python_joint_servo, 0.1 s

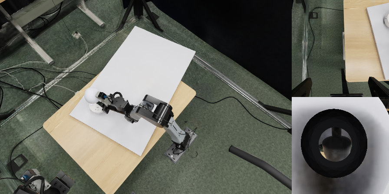R joints 14 121 51 65 -7 0, 514 -80 106, 93 35 -10, 36 -93 0, 23. L joints 13 77 98 -85 6 11, 273 272 304, 46 -1 -89, 0 -100 2, 92. Camera 56 8 1042, 26 -28 -92, -74 -67 0
right.servo_j([0.249, 2.120, 0.886, 1.131, -0.116, -0.006])
right.gripper.move(0.023)
left.servo_j([0.220, 1.343, 1.711, -1.476, 0.111, 0.188])
left.gripper.move(0.092)

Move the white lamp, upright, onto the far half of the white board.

right.servo_j([0.236, 2.173, 0.917, 1.140, -0.154, -0.015])
right.gripper.move(0.000)
